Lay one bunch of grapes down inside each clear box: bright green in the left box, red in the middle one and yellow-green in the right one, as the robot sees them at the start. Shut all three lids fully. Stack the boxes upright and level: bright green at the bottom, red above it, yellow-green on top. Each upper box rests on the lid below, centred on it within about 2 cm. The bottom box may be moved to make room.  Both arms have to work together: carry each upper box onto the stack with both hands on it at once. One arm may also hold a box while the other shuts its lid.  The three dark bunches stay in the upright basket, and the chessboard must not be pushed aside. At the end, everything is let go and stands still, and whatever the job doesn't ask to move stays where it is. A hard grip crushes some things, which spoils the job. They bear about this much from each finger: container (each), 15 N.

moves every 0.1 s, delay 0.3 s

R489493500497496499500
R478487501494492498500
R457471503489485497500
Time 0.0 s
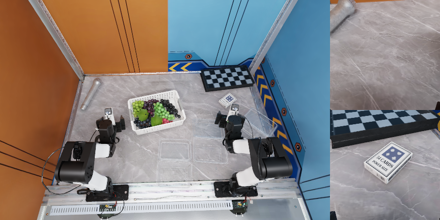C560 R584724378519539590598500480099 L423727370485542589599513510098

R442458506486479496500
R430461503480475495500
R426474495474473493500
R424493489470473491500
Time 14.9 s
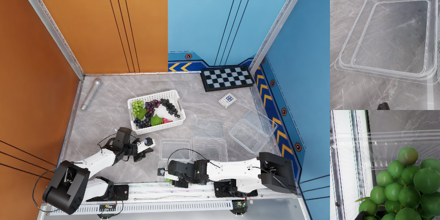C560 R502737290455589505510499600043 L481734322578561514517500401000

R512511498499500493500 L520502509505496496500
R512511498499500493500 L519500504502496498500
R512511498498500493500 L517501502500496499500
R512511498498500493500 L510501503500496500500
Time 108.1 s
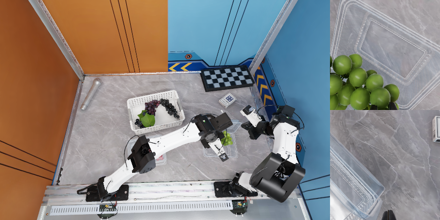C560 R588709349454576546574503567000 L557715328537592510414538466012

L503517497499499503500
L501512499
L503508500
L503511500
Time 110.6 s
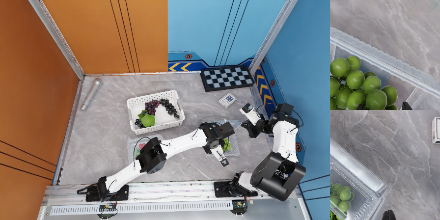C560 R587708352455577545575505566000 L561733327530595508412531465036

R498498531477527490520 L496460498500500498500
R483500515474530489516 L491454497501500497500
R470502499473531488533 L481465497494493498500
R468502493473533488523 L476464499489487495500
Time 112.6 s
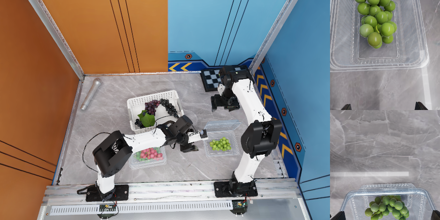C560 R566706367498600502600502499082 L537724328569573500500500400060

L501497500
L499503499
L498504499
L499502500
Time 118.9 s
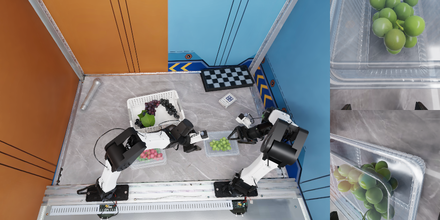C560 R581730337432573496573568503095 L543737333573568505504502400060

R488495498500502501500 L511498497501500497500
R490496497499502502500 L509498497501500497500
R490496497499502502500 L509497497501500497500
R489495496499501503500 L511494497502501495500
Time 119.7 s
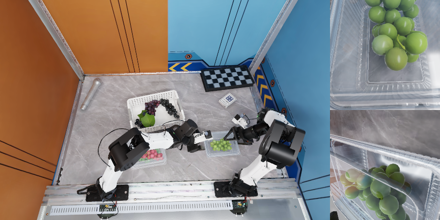C560 R576730336432573495573569501095 L547736333574567505504503400060

R485492492497501505500 L517487499504502492500
R485492492497501505500 L517486498504502492500
R485492492497501505500 L517486498504502492500
R485492492497501505500 L517486499504502492500
R485492493497501505500 L517486498504502492500
R485493493496501506500 L517486498504502492500
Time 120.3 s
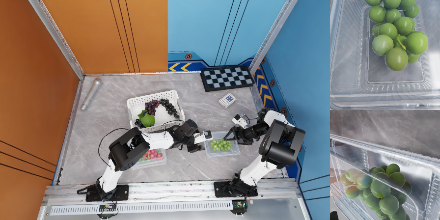C560 R576729336432573495573568501096 L548737333574567505504503400060

R486493493496501506500 L517485499504502491500
R486493493496501506500 L517485499504502491500
R482483492494502507500 L517471497503502493500
R479473491493502507500 L517456494502502494500
R474459493491503508500 L510447493502502495500
R470447496490504508500 L505438493502503494500
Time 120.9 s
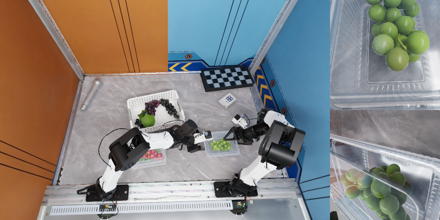C560 R576729336432573496573568501096 L547737333574567505504503400060

R466444499491505508500 L501429494504503491500
R465444501493505508500 L499427496504503490500
R460448503495506508500 L493431495505504489500
R456451504496506508500 L488435494505504489500
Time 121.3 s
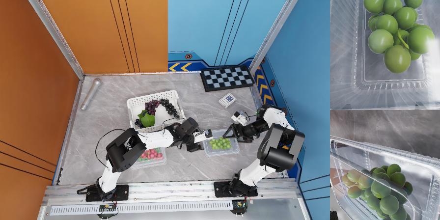C560 R573721336433574494574567500096 L545732332570571503505500400060

R451454502497505508500 L481440490505505489500
R447456501498505508500 L476445487504505489500
R446457500498505509500 L474449484503506490500
R447457502499505508500 L473452483502506490500
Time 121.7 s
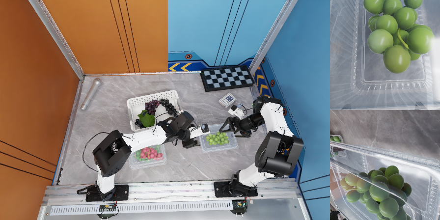C560 R566709338435576494576565499096 L538718333570572506507501400060

R447456504500504509500 L473454482502506490500
R447456506501504509500 L472456481502507491500
R445457509503503509500 L471460480502507491500
R443459512505503509500 L470464478502508492500
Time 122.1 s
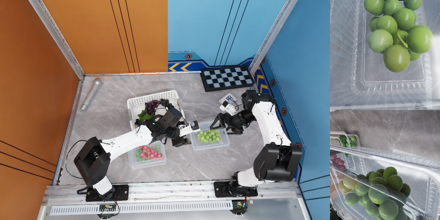C560 R553699338436576493577564499096 L525708332570571508509502400060

R438462514508502510500 L466470475501508492500
R435465516510502511500 L464474473501509492500
R431469514511501512500 L462480471501510492500
R430472513513501512500 L461485470501511492500
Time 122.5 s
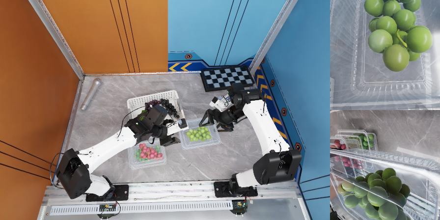C560 R539690337437577491577563498096 L511698330570570511512504401060

R428475511513500512500 L460491467500512492500
R428475510514500512500 L460494465499512492500
R428476510514500513500 L460496463499513493500
R427476511514500513500 L459497461498513493500
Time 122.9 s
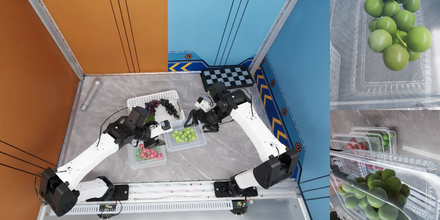C560 R522687334436576489577564500096 L494695326570570514514505401060

R426478511513500513500 L459499460498514493500
R424479512513500512500 L459500458497514493500
R425480511513499512500 L461499460497512492500
R426480510513499513500 L464497463497510491500
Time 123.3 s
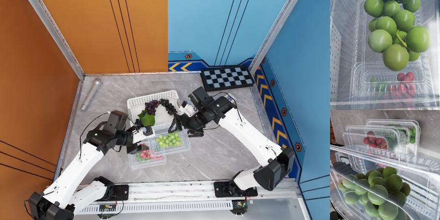C560 R505686327435575487575566504096 L477694320570570514514506401060

R437480510513498513500 L472496476497504491500
R447481509512498512500 L480494489498498492500
R461481513511500511500 L494492494499499492500
R471481515510501511500 L504490494500502492500
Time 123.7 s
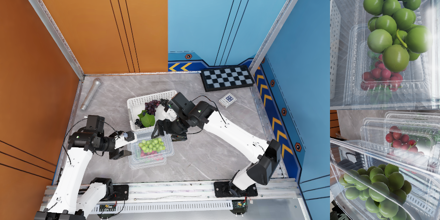C560 R487686322435574484574567509096 L460695315570570514515505401060

R476482515510501511500 L510490493500504491500
R477482515510501511500 L511490493499503491500
R477482515510500511500 L511490493499502491500
R477482515510500511500 L512490493499502491500
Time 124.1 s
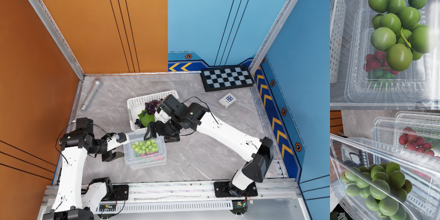C560 R482686320435574483574567510096 L453696314569571517518506402060

R477483514510500511500 L511491495499501492500
R478484512509500511500 L510492496499501492500
R479484512509499511500 L510492496499501492500
R479483512508499511500 L510492496499501492500
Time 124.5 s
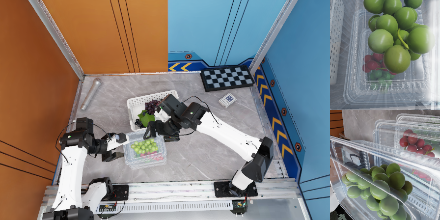C560 R481685321435574485574567510096 L454696314569571516517505402060

R479483512508499512500 L510492496499501492500
R479492514508499512500 L510497499499501492500
R480500516508498512500 L510502501499501492500
R480508518508498512500 L510507503499501492500
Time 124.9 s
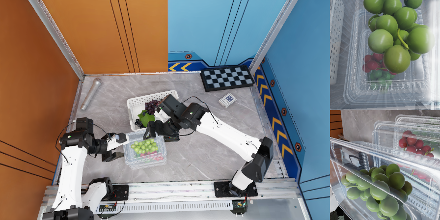C560 R481685321435575486574566510096 L454696314569570516517505402060

R480511519509498512500 L511510503499501492500
R480507518509498512500 L511509503499501492500
R480502517509498513500 L511507502500501492500
R480498516509498513500 L510506500500501492500
R480497515509498513500 L510506499500501492500
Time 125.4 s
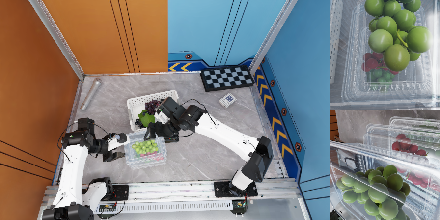C560 R481691322436575486575565510096 L454699315569571515517504402060

R485498511507498510500 L509505499499501493500
R489501508506499508500 L507504498499501494500
R494502505505500505500 L505503498499501495500
R499505503504501502500 L504503498498500496500
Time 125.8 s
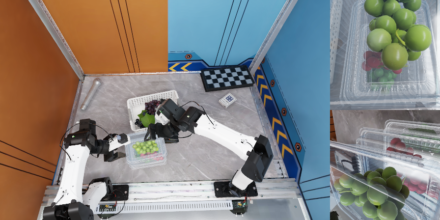C560 R481695323436575486575566510096 L454702315569570515518504402060

R506499504504501503500 L496502497498501497500
R513495506504500503500 L489502495498503497500
R523488508504500503500 L481498498499503499500
R532482510504500503500 L477493499500504501500
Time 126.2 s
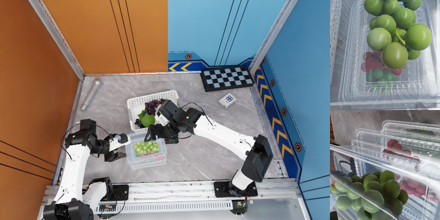C560 R481697323436576486575565510096 L454703316571569515517504402060

R547473512504501502500 L480479512500501504500
R557465511503501500500 L483468521498497507500
R552466507 L487469522497495507500
R543468504503498500500 L489479516494493507500
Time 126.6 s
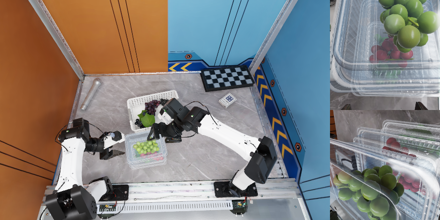C560 R486694324434574487573567510096 L448701318573567516518503402060

R529483498502497500500 L493496502490495506500
R519494496 L495504496490496505500
R512498497 L495509493491498505500
R509498500 L495509493493498505500
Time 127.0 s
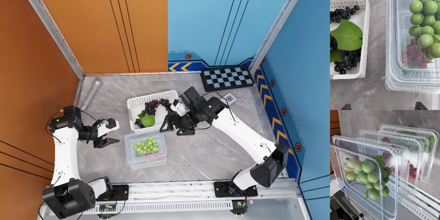C560 R498683329433573489573568510096 L444689328570568522522509403060

R508497502 L495509493494499505500
R507497503 L495508494495499505500
R506497503 L496507495496500504500
R504498501 L497505496497500503500
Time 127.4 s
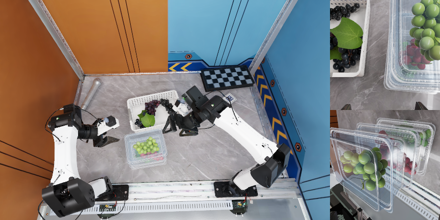C560 R501683327434574486573567511096 L444688328569569521524505403060

R503501501 L499503497
R502503501 L500502499
R501504501
R501504500
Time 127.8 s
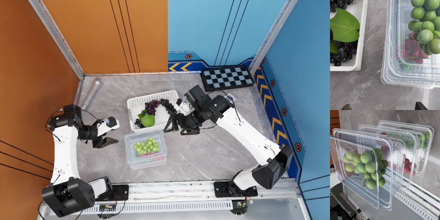C560 R502682328433573488572568513096 L443690327566572519524503403060

R500503500
R500502500
hold
hold
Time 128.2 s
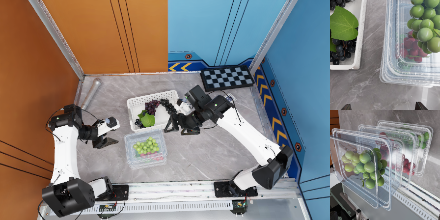C560 R502682328433573488572568512096 L443690326566573518524502403060

hold
hold
hold
hold
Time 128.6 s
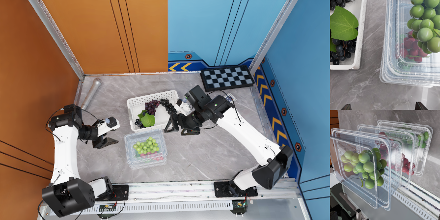C560 R502682328433574488573568512096 L443690326566573518524502403060

hold
hold
hold
hold
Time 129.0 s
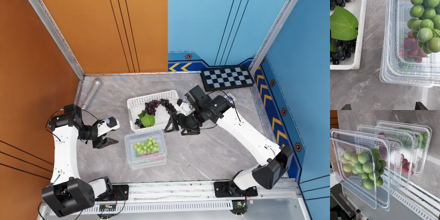C560 R502682328434574488573567512096 L443690326566573518524502403060

hold
hold
hold
hold
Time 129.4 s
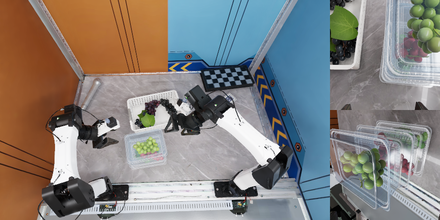C560 R502682328434574489573567512096 L443690326566573518524502403060

done
